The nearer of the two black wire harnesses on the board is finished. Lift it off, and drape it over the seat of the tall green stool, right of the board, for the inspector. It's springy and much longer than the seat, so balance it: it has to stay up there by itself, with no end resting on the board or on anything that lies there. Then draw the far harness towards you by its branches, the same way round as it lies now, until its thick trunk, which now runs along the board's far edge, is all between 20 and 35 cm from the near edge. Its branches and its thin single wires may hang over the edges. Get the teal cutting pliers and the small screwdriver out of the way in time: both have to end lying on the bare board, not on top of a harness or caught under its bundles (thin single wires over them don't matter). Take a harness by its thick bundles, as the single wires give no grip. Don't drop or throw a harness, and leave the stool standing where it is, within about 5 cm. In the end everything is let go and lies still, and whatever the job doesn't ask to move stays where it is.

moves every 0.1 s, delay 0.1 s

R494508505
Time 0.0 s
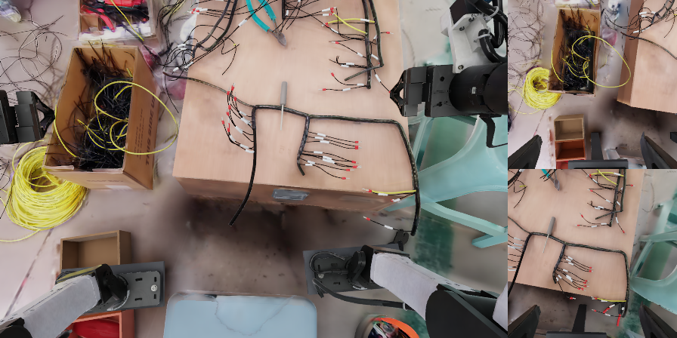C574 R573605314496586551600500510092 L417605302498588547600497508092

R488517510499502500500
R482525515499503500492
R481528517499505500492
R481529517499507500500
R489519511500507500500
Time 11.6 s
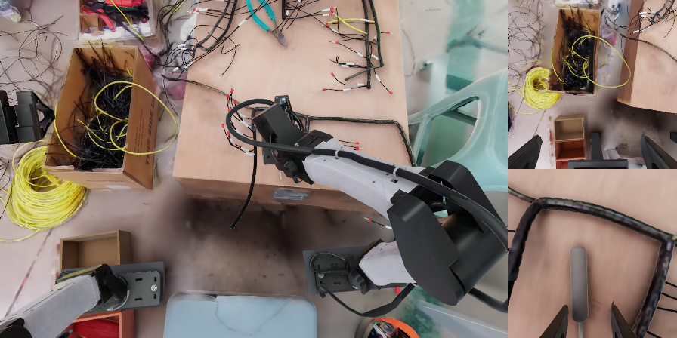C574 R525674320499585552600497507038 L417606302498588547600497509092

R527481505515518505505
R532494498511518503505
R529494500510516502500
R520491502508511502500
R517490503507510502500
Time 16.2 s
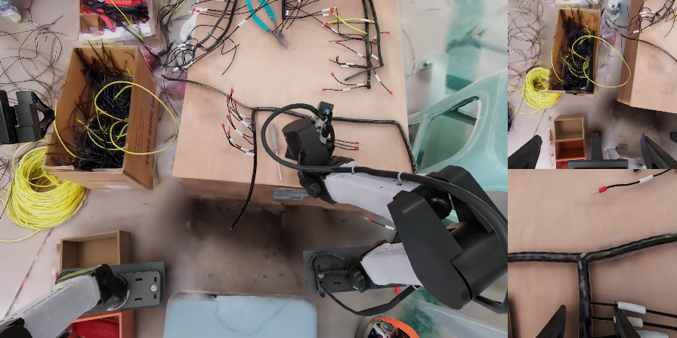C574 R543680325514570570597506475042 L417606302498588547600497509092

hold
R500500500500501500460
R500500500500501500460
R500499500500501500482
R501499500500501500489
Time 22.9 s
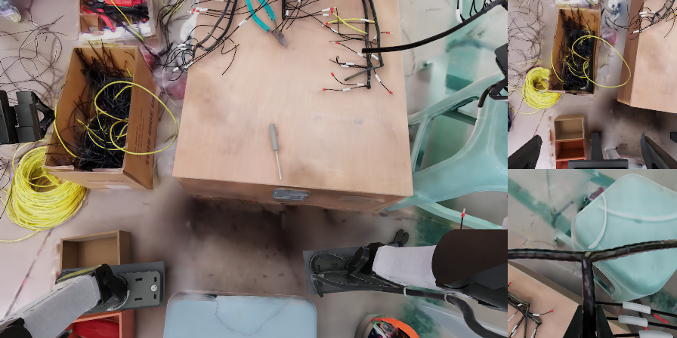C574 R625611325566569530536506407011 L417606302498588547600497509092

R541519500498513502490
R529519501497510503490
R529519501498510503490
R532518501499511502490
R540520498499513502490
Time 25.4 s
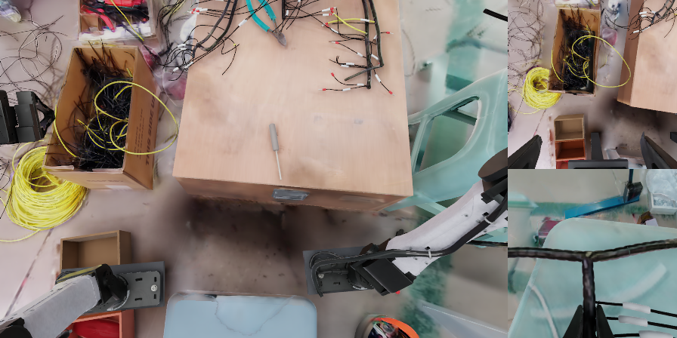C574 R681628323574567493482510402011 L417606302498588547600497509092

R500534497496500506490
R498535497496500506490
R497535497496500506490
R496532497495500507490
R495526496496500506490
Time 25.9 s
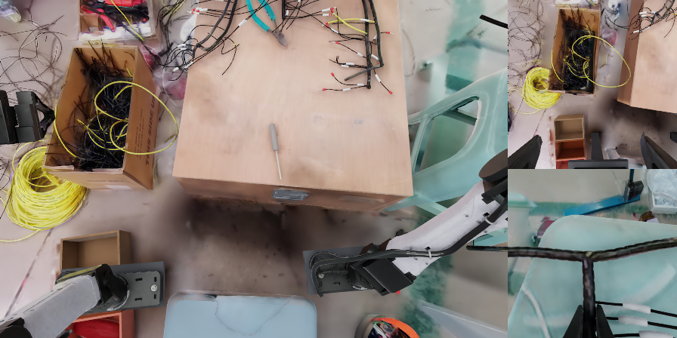C574 R682632323574567493482509402011 L417606302498588547600497509092

R495524497496500506490
R495524496496500506490
R495524496497500506490
R495524496497500506490
R496521497497500505490
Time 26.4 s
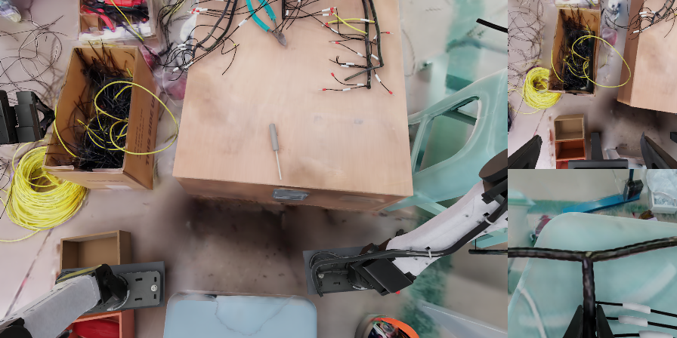C574 R682634322573568492482507402011 L417606302498588547600497509092

R498514499499500504490
R499510500
R499510500
R499509500
R500509500
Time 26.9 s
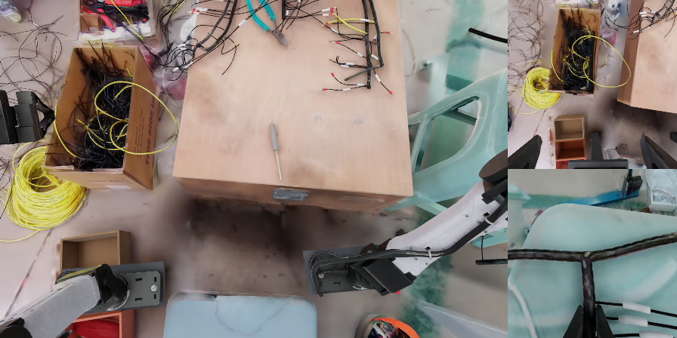C574 R681636322571569491483506402011 L417606302498588547600497509092

R500507500
R500505500
R500505500
R500504500
R500502500
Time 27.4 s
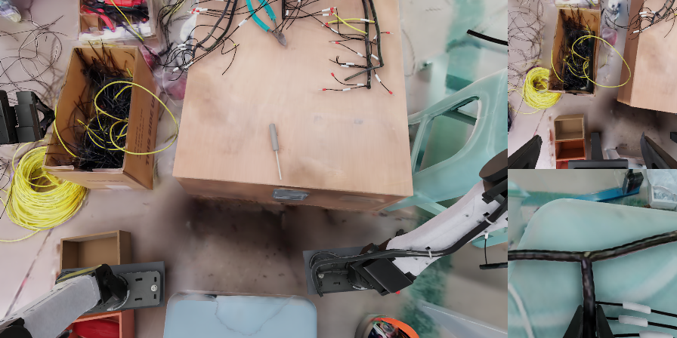C574 R681637322571570491482506402011 L417606302498588547600497509092

hold
hold
hold
R500500500500501500540
R500500500500500500540
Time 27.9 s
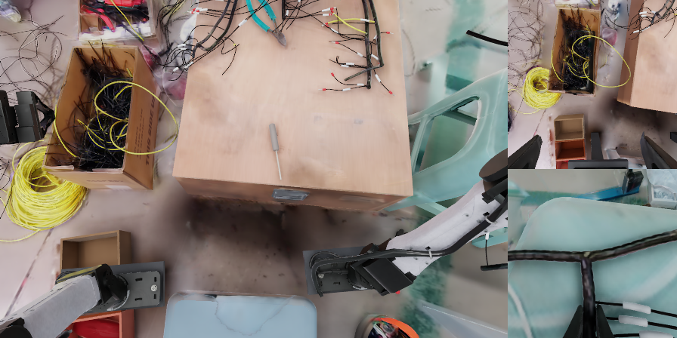C574 R681638322570571491482506402023 L417606302498588547600497509092

R501499501500500499532
R500498503499499499507
R499498504
R499498504
R500497503
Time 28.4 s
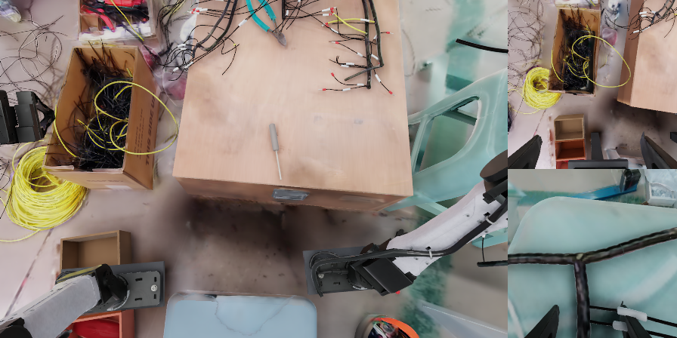C574 R681638321570571490480506402055 L417606302498588547600497509092

R500497502
R496486502
R491475503
R480455507
R471441510502499497500
R466449514503494496500
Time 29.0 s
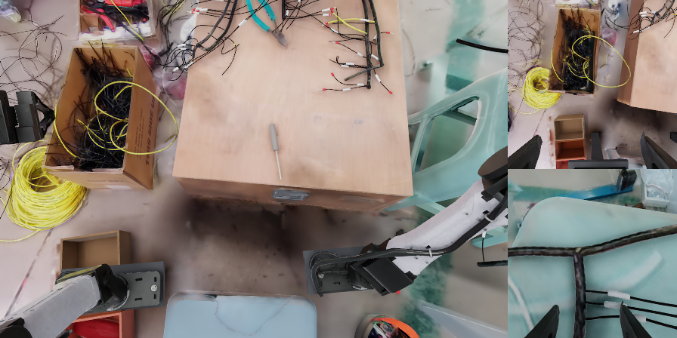C574 R675629321568573488482501402055 L417606302498588547600497509092

R465463516504489496500
R470477508502489498500
R465477505501486499500
R460478507501482499500
R459481509501481500500
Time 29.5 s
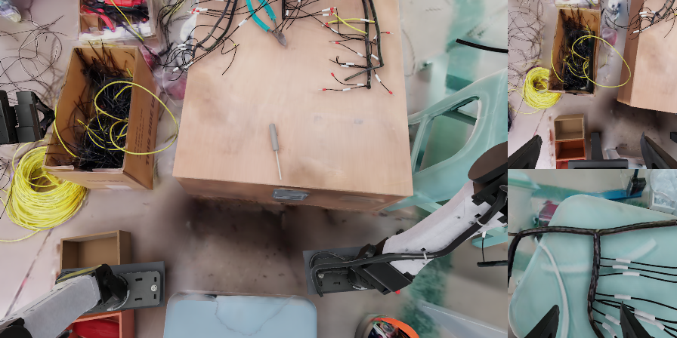C574 R664623326571571497495501400055 L417606302498588547600497509092

R456484511501479501500
R454487511501479501500
R458490509500480502500
R456489511500479502500
R455489512501478501500
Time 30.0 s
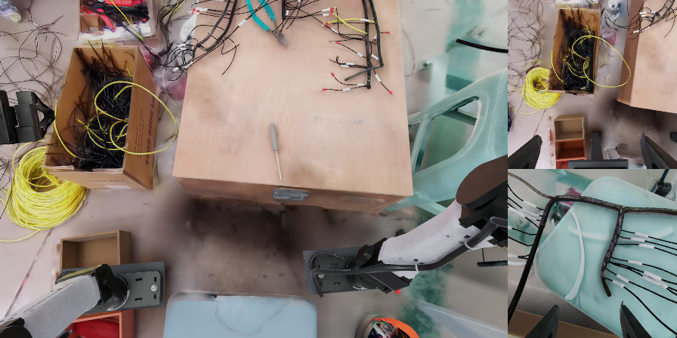C574 R649622331568572512519499402055 L417606302498588547600497509092

R457489511501480501500
R455490511501479501500
R455491511501478501500
R459492510501480502500
R457493511501479502500
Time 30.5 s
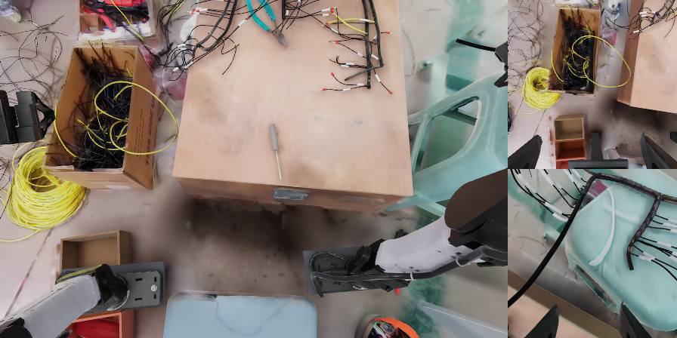C574 R633623336562573526542496410055 L417606302498588547600497509092

R456494513501478502500
R458495511501479502500
R458496512501479502500
R457498513501478502500
R460497511501480502500
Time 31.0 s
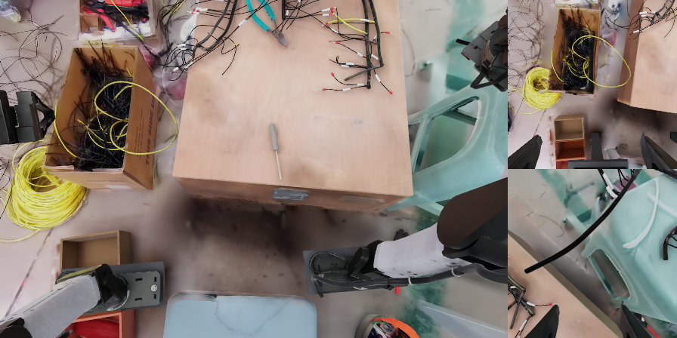C574 R620625341553575538563495422055 L417606302498588547600497509092

R459499512501480502500
R458500514502481502500
R454502516502481502500
R464499510502486502500
R466501510502486502500
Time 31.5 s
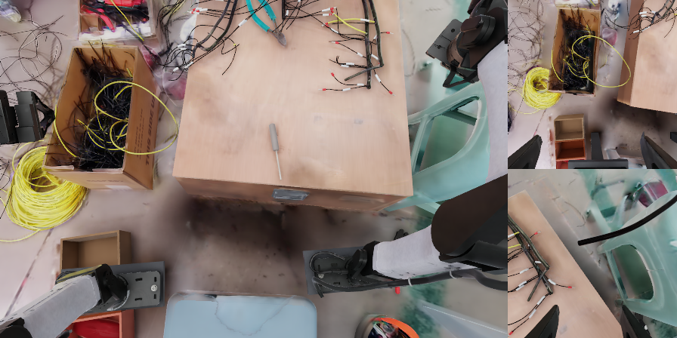C574 R605629348543577547578495438055 L417606302498588547600497509092

R465504513502485502500
R458509516500483502500
R466507512500486503500
R467513514499486503500
R466520516498485503500
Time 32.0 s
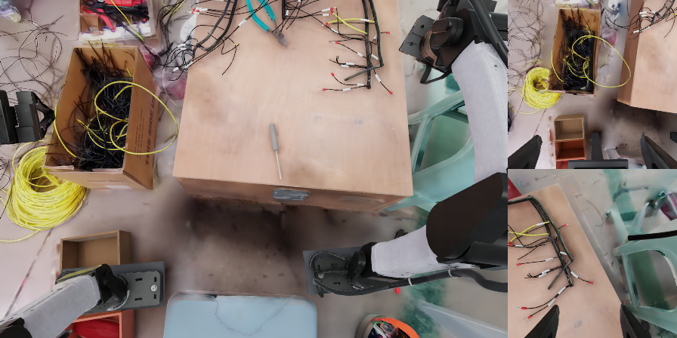C574 R594630354536576555586496450055 L417606302498588547600497509092

R460525519497483503500
R467522513496486503500
R468520514497486503500
R467519516498485503500
R461521520498483503500
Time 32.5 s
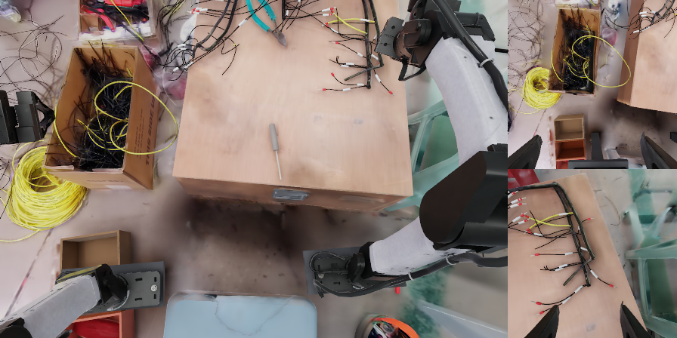C574 R583638361526578557593495464055 L417606302498588547600497509092

R467517515498486503500
R467514516499486503500
R466510520501485503500
R461511524501483503500
R467506520501485503500
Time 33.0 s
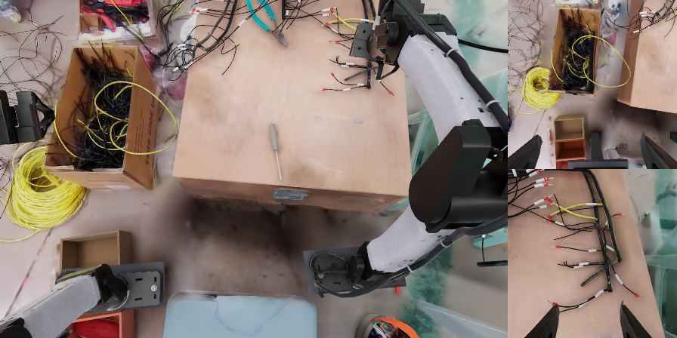C574 R572648368517581557598494479055 L417606302498588547600497509092

R467505520501485503500
R465504523502484504500
R459507527502483504500
R465506520501485504500
R465507520501485504500
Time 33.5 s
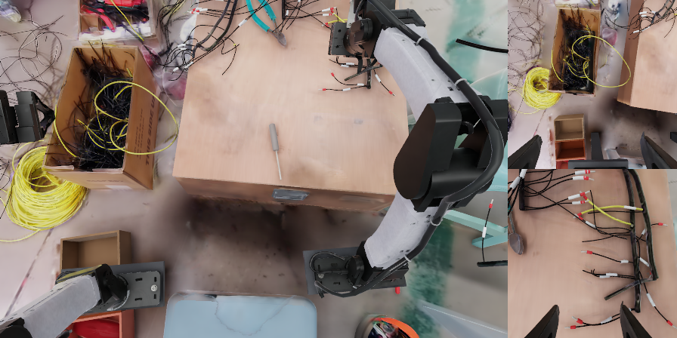C574 R560655375507582556600495496055 L417606302498588547600497509092

R464505523502484504500
R460507526502483504500
R465505519501485503500
R465506518501485504500
R463505521501484504500
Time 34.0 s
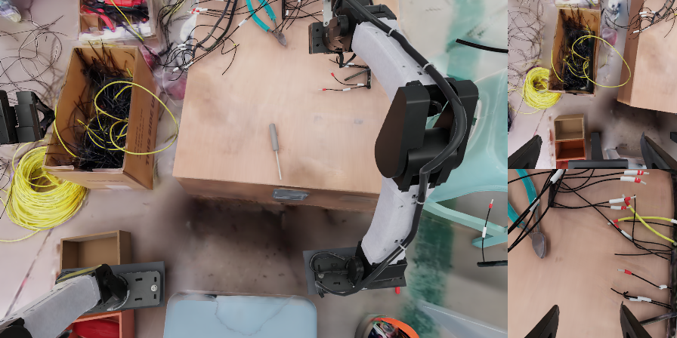C574 R550661383498583556599496510055 L417606302498588547600497509092

R460508522501483504500
R465508516500485504500
R468507512499486504500
R472503512500487504500
R474500513501488504500
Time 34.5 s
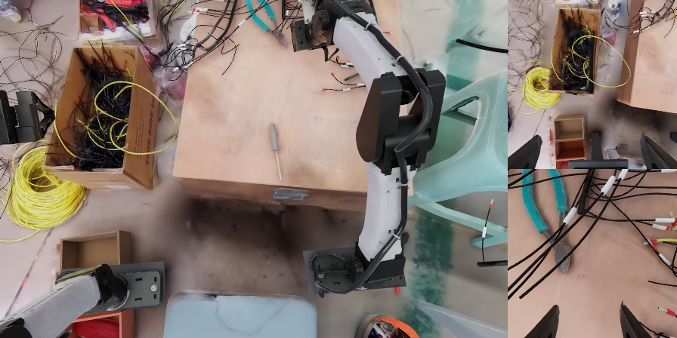C574 R540667390489584554597497524055 L417606302498588547600497509092

R475500509501489503500
R477500507500490503500
R479499506500492504500
R481498506501492504500
R483498505501493504500
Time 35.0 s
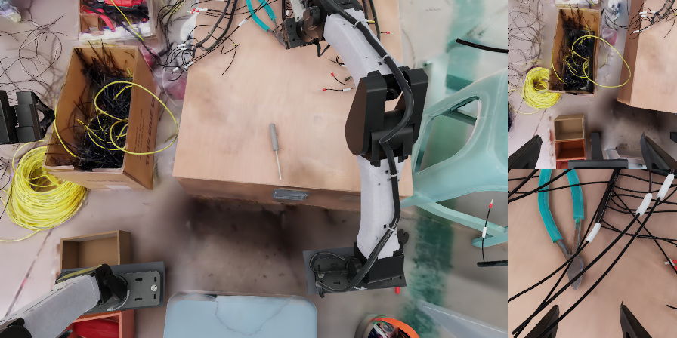C574 R535670393485584552595497532055 L417606302498588547600497509092

R483498504500493504500
R482498504500493504500
R483497503500493504500
R486496501501494503500
R488495500501495503500
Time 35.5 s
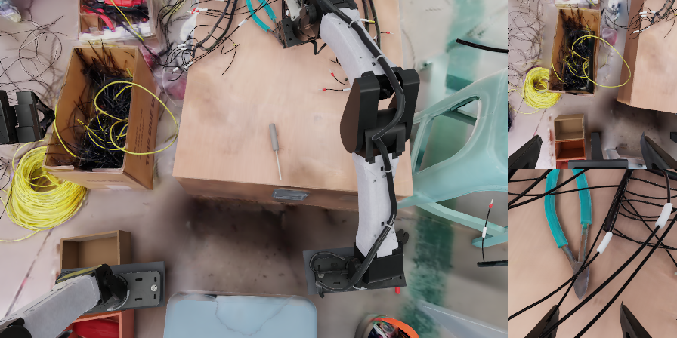C574 R533671395483584551594498535055 L417606302498588547600497509092

R489495500501496503500
R489494500501496504500
R489494500501496504500
R491495500501497503500
R493495501501498502500
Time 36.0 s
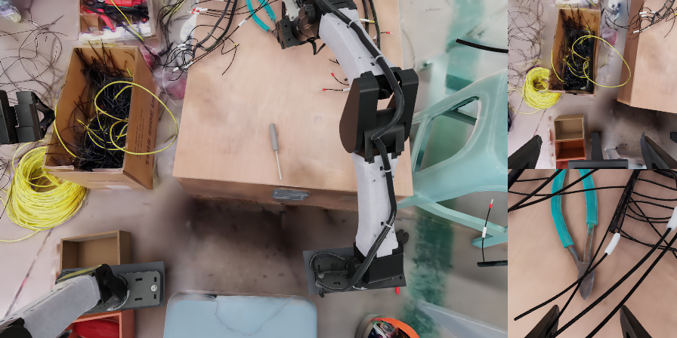C574 R531671394480584551593500537055 L417606302498588547600497509092

R496495501
R499495502
R501497501
R501497501
R501498501
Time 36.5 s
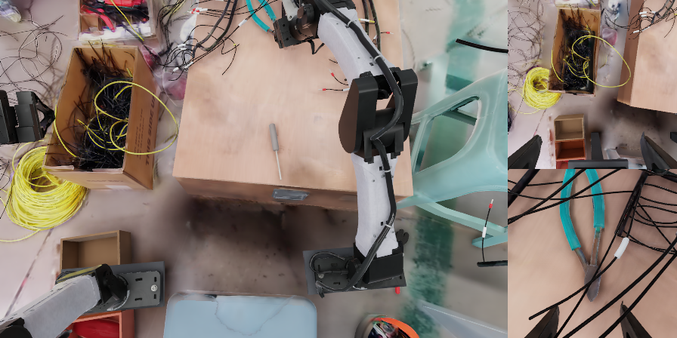C574 R530670394478583551592501538055 L417606302498588547600497509092

R501498501
R501498501
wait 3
R500508504
R499515507501501500500
R499522508
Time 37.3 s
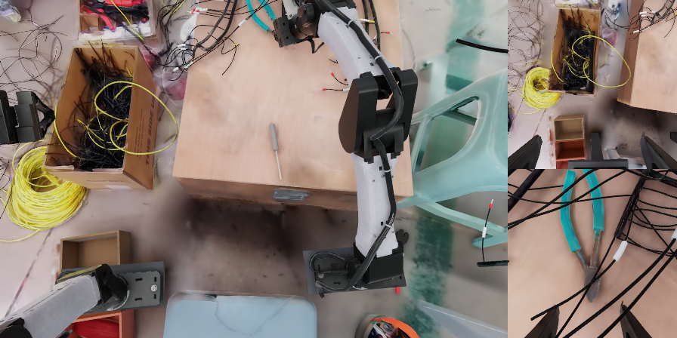C574 R530669396478582553592500538055 L417606302498588547600497509092

R500524503
R500525501498501500495
R500520503499501500495
R500518502
R500522499498501500500
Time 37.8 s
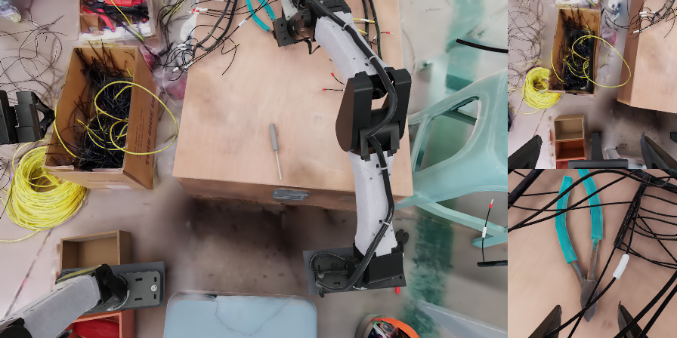C574 R529674399478581555592500538051 L417606302498588547600497509092

R500522501
R500521500
R501525497496501500500
R501523497497501500500
R501517497497501500500
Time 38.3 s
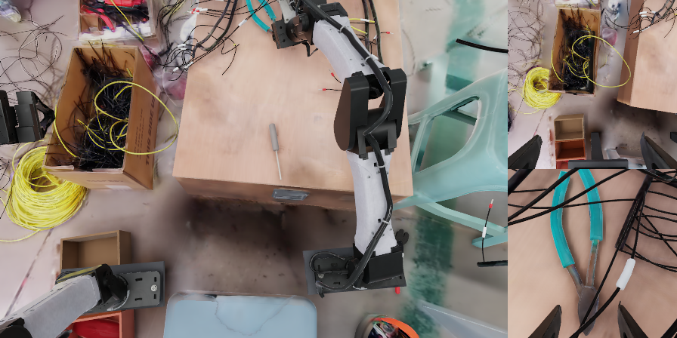C574 R529677400477580556592499538051 L417606302498588547600497509092

R501515496497501500500
R501515495496501500500
R501516494496501500500
R501515495496501500500
R501514495496501500500
R501513495497501500500
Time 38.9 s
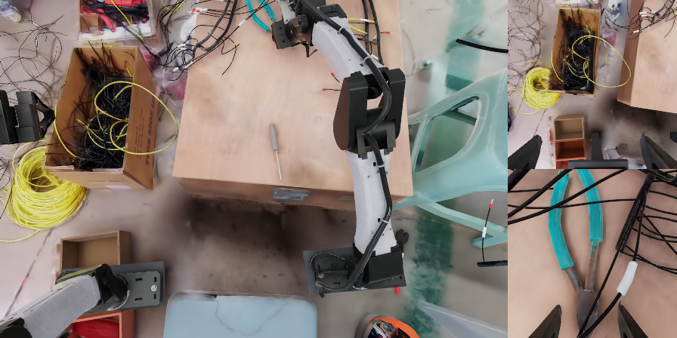C574 R529679400477580556592500538051 L417606302498588547600497509092

R501508496
R501504497
hold
hold
hold
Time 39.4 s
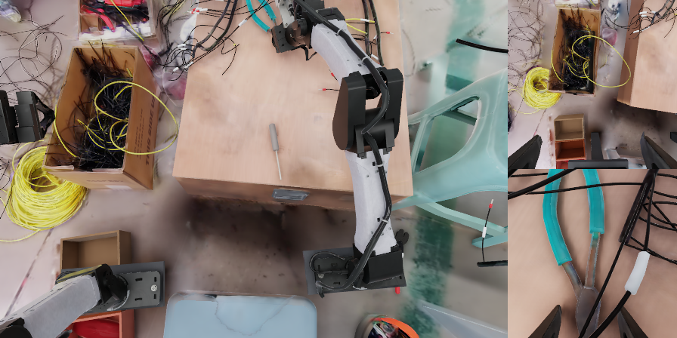C574 R529681399478581554593501538051 L417606302498588547600497509092

R500498500500500500460
R500497501500500500460
R500497501501500500470
R500496501501500500478
R500497501500500500478
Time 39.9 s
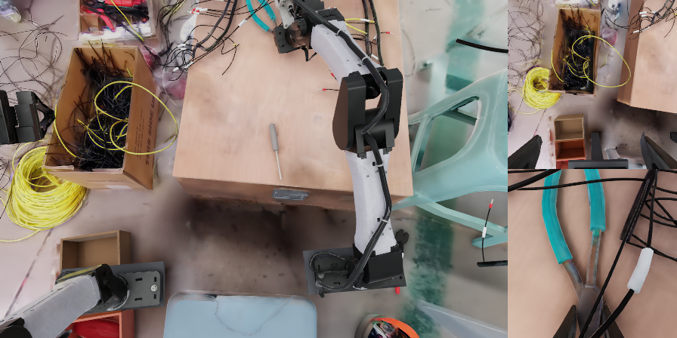C574 R529681399478581554593501538022 L417606302498588547600497509092

R500497501500500500478
R500496501
R500496501
R500496501
R500497501
R500497502
R500497502
R500498502
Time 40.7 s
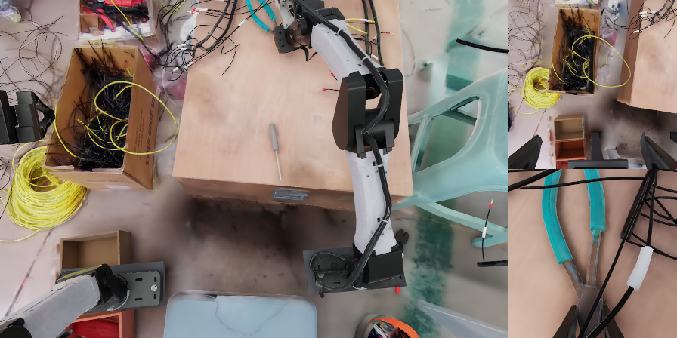C574 R529681399478582553593501537022 L417606302498588547600497509092

R500498503
R500498502
R500498502
R499498502
R499498502
R500498502
R500498501
R500498501
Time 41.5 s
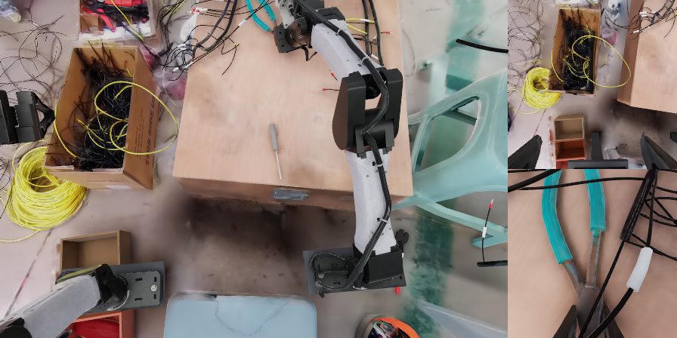C574 R529681399478582553593501537022 L417606302498588547600497509092

R500498501
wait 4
R500490494
R501481487
R503482471
R504479458500501500490
R503478453
R502478452501502500490
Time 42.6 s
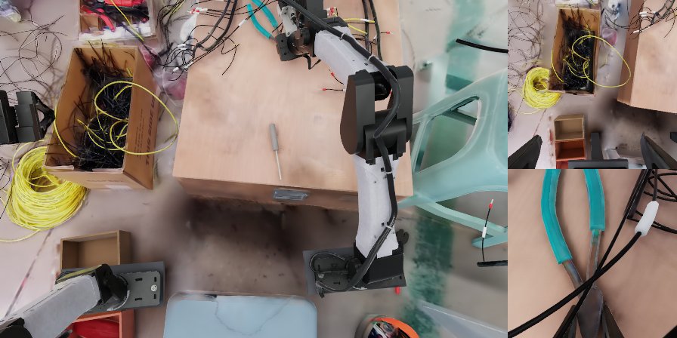C574 R531681389478582552593501537022 L417606302498588547600497509092

R502479453502503500490
R502480453502503500490
R504482453502505500490
R505483453502507500490
R505485455501508500490
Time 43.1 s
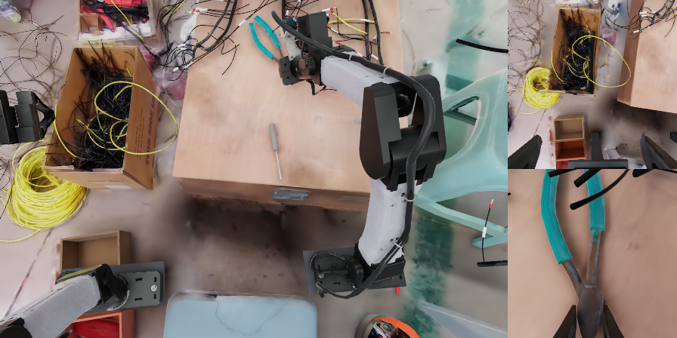C574 R532679371479582553594501535022 L417606302498588547600497509092

R506486455501513500490
R507487454502517500490
R507488459502518499490
R509489459502520499490
R511490458502521499490
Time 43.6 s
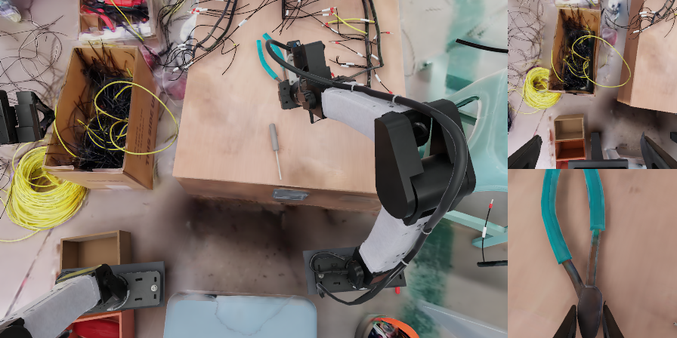C574 R532678354488582555598501521022 L417606302498588547600497509092

R513491460502521499490
R513491460503522499490
R514492457503523499490
R515493459503522499490
R516493458503522499490
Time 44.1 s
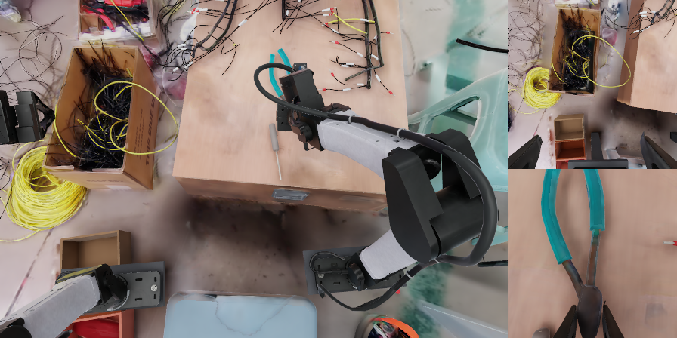C574 R533677337500582557600501500022 L417606302498588547600497509092

R518495456503524498490
R517496458502522498490
R518496459503523498490
R519495460504524498490
R519496460505523497490
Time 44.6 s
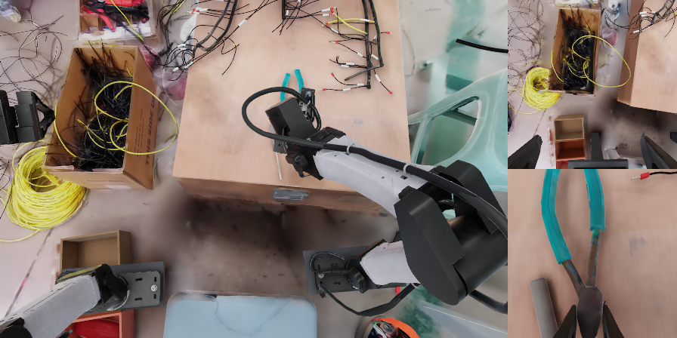C574 R534676321512584553598499479022 L417606302498588547600497509092

R518499467505519497490
R518502474506515497490
R519503479505511497490
R519503481504508496490
R517502484504507496490
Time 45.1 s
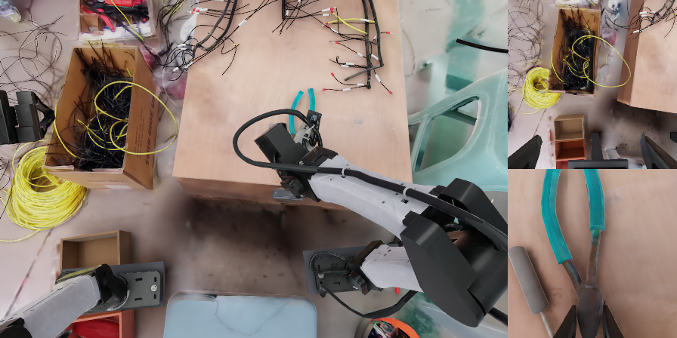C574 R535678311518583552594501466022 L417606302498588547600497509092

R516501486504505495490
R516501487504505495490
R517500489504504495490
R516501491504504495490
R516503494504504495490
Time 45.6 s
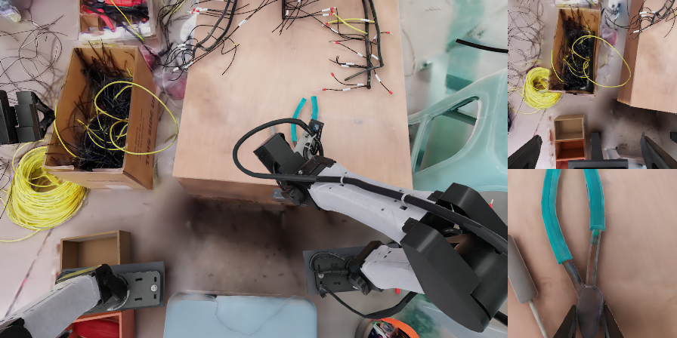C574 R536680308519583552593501463022 L417606302498588547600497509092

R515502496504503494490
R515501495503503494490
R516502494502502493490
R516502494502502493490
R516502494502502493490
R516502494502502493490
